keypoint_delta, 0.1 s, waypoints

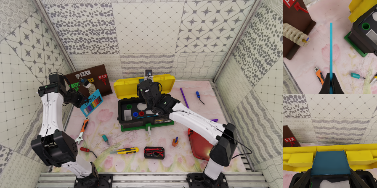R 14 565 515, -14 34 93, 99 5 13, 62. L -327 647 475, 34 83 45, 81 -1 -58, 4. Camera 895, -2 78 62, 100 2 0

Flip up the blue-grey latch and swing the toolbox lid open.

R492487534510506500499498499 L500500501497501502504501496
